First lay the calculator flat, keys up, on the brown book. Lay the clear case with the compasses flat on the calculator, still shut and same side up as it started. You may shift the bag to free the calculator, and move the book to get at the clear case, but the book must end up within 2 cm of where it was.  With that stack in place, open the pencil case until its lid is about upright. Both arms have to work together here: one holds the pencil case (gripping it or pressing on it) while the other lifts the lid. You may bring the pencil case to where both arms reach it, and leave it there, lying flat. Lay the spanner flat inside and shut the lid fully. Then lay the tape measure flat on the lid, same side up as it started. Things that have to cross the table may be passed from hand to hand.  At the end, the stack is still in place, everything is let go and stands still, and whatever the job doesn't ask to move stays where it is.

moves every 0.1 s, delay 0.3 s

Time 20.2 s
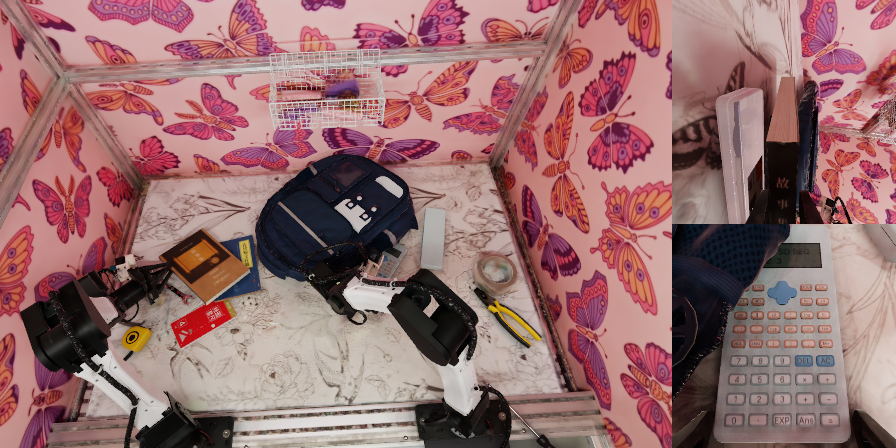C557 R516743362537574556584500445089 L384733372560523577514403518018

R500501499499500500484 L499500501500500500487
R500500499499500500484 L499500501500500500487
L501494499
L502487497500498500490
L507488491500496500490
L512492484500493500490
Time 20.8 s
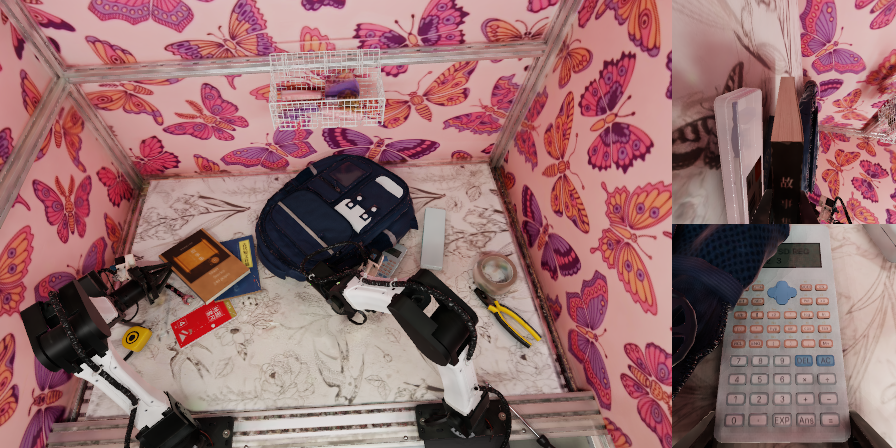C557 R516743362537574556584500445078 L385733372560523577514403518014

R499500493500507501490 L515499482499491499490
R498500485500514501490 L514502483499490499490
R498499478500520501490 L507504492501491501490
R500499471499525501490 L501506500503493502490
